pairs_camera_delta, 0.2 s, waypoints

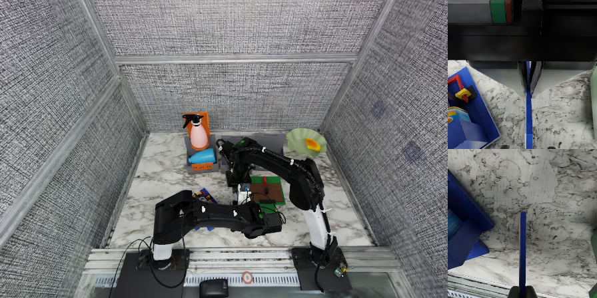R 48 185 822, -14 81 57, 98 3 19, 4. L 56 225 776, -18 -18 97, 98 5 20, 25. Camera 856, -2 -66 -75

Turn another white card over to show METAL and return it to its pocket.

R: position x=+0 y=+0 z=+0 rotation rx=-0.3 ry=+0.0 rz=-0.1 grip=-4 | L: position x=+0 y=-1 z=-1 rotation rx=-0.1 ry=-0.5 rz=+0.1 grip=-1
